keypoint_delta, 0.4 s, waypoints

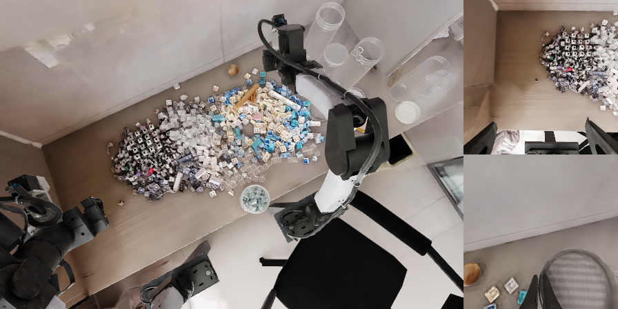R 130 735 489, -16 67 72, 97 0 22, 3. L -315 523 -19, -21 89 39, 89 1 46, 92. Camera 829, 0 98 20, 100 0 0

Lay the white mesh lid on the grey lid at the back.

R514557513507511490498511488 L500500500
